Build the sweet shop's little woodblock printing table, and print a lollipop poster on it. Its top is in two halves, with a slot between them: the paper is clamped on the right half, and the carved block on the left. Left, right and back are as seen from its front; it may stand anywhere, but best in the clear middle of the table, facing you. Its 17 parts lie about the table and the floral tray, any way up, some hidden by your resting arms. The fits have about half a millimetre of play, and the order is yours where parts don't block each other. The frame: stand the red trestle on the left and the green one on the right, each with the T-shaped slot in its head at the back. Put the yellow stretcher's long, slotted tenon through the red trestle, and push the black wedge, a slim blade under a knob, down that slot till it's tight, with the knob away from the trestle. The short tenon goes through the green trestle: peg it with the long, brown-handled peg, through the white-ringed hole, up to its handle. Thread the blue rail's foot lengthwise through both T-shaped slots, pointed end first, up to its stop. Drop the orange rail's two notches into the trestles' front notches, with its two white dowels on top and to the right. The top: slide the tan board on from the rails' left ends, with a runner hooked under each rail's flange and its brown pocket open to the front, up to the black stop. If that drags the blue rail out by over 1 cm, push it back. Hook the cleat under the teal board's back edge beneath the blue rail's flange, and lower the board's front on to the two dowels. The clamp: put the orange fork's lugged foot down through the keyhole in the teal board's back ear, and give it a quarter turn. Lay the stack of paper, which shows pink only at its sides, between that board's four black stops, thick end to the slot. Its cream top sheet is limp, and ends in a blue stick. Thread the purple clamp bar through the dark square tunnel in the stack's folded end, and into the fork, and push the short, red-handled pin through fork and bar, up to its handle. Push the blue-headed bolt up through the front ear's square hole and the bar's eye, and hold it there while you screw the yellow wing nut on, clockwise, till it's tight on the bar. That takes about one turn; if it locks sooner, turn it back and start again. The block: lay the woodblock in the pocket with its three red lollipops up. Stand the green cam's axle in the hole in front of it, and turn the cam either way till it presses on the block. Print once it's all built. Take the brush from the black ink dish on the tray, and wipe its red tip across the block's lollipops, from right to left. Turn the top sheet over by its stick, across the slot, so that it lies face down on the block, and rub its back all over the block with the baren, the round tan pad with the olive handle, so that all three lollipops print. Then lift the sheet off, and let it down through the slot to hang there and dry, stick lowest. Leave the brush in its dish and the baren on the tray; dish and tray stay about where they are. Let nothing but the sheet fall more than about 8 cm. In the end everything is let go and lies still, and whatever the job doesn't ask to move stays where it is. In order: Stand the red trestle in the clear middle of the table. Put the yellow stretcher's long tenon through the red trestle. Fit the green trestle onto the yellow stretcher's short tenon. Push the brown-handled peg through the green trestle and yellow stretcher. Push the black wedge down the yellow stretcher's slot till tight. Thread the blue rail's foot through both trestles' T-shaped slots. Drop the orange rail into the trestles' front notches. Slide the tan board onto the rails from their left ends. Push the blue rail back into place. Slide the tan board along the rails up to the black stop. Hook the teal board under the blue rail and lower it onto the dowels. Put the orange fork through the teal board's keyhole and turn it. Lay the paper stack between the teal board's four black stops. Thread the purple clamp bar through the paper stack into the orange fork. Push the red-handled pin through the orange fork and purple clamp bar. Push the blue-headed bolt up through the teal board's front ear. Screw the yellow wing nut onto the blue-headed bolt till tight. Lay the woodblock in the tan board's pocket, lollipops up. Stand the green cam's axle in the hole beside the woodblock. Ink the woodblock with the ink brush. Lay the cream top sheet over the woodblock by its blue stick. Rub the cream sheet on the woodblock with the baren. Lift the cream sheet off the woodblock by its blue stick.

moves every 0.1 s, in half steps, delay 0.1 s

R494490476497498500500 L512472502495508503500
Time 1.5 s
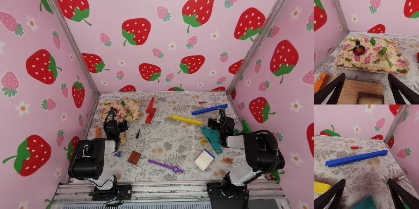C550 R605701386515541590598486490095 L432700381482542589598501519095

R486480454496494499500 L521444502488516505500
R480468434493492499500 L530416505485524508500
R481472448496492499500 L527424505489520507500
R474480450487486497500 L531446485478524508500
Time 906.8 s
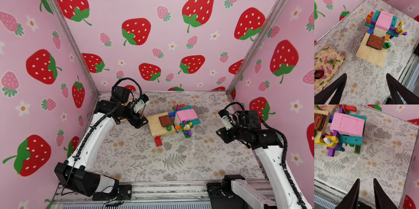C550 R583664340478582553591498541032 L479653354548579537565497424087

R491496495497494503500 L435502472505470504500
R494496498 L420514464503464505500
L419510463506462505500
L423512461506464505500
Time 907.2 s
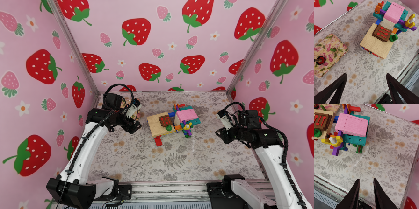C550 R581664339475582551590500544032 L469657348541581542575496434087

L429514464505466507500
L448508477506474505500
L457506480506478505500
L461506481505480504500
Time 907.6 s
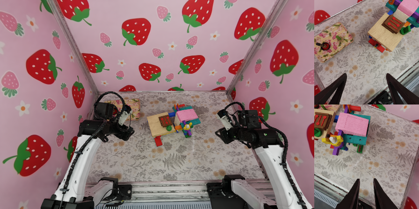C550 R581664339475582551590500544032 L461660342533582546584497445087

L463504482506480505500
L466500484507482504500
L472498487507484504500
L474498491507486504500
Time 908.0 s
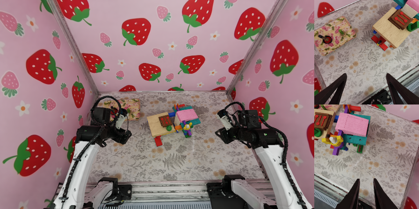C550 R581664339475582551590500544032 L457663339529583548588497452087

L476496491506488505500
L478496492506488505500
L476496491506488505500
L478498492506490502500
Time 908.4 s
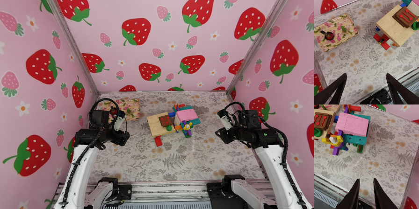C550 R581664339475582551590500544032 L455664338526583549590498456087

L481494495506492502500
L487492497506494502500
L493490499507496504500
L493488499507496504500
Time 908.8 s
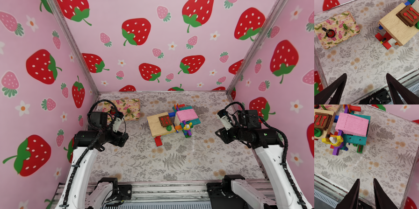C550 R581664339475582551590500544032 L453665337525584549591497458087

L493488499507498504500
L492488501507498504500
L494490500506498502500
L496492502
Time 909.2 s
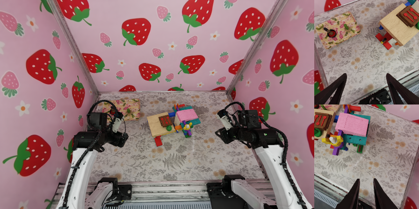C550 R581664339475582551590500544032 L453664336524583551591499459087

L497494503
L499496504
L499496504
L499496504
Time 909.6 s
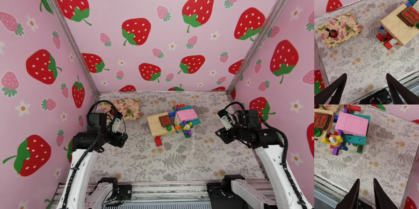C550 R581664339476582551590500544032 L452664337523583551591500460087

L500496503
L500496503
L500496503
L500496503
L500496503
L500496503
L500496503
L500496503
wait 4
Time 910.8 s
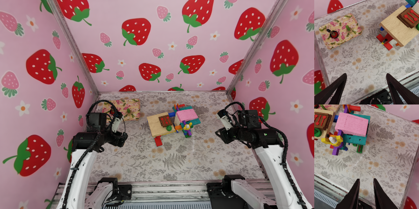C550 R581664339476582551590500544032 L452663337523582552591500460087

hold
hold
hold
hold
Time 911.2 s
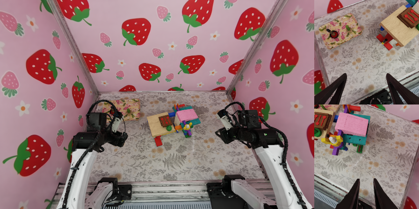C550 R581664339476582551590500544032 L452663337523582552591500460087

hold
hold
hold
hold
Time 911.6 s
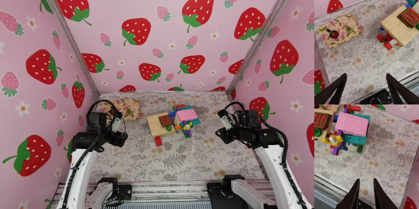C550 R581664339476582551590500544032 L452663337523582552591500460087

done
